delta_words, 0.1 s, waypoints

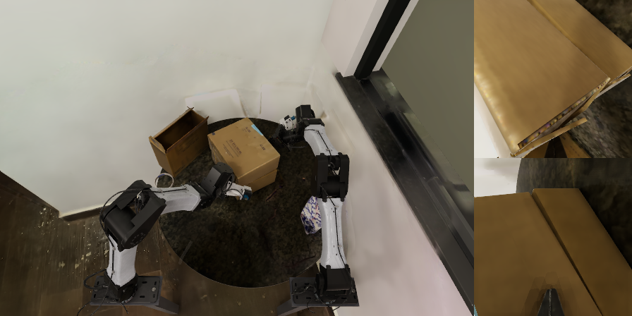R 149 967 675, -74 65 19, 61 76 -22, 0. L -11 950 503, 33 66 67, -31 75 -58, 0. Camera 1114, 2 85 53, 100 -2 0

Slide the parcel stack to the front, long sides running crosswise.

R right 13 up 1 away 6 cw 1 tipright 1 L left 12 up 8 near 7 tipaway 1 tipright 1
